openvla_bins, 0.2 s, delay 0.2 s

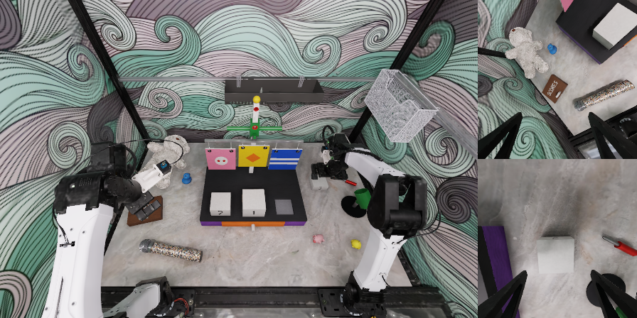R 378 80 873, 3 43 90, 100 0 -4, 97. L -279 100 587, -5 19 98, 65 75 -11, 97. Camera 792, 0 -65 -76

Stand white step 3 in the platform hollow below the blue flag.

128 128 128 128 128 128 254 128 128 128 128 128 128 255
